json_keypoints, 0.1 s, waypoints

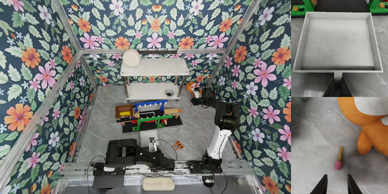R 518 -369 48, 62 12 -78, 17 -98 -1, 32. L 116 38 32, 70 10 -71, 11 -99 -4, 12. Camera -125 84 908, 63 -1 -78, -2 -100 0
{"right": {"points": [444.3, -382.6, 141.7, 513.6, -342.7, 48.4, 522.7, -394.3, 47.9]}, "left": {"points": [32.5, 25.7, 117.3, 117.7, 22.1, 31.4, 114.3, 53.8, 32.6]}}

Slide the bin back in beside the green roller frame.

{"right": {"points": [445.1, -382.6, 142.3, 514.2, -342.5, 48.9, 523.7, -395.0, 48.6]}, "left": {"points": [34.0, 18.3, 122.8, 120.0, 19.9, 38.5, 117.7, 39.8, 38.9]}}
